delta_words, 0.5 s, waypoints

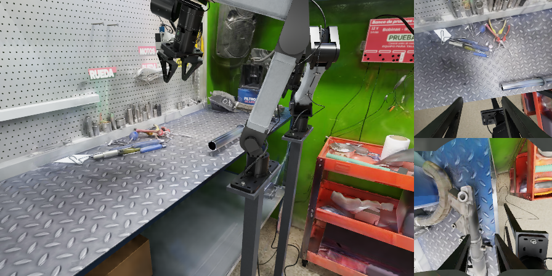R 403 243 1198, -7 95 32, 72 27 -64, 42. L -90 85 718, -30 91 29, 69 0 72, 65. Camera 352, 0 36 93, 100 0 0

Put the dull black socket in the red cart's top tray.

R left 133 up 13 tipaway 10 ccw 30 tipleft 1 open 1 L open 1
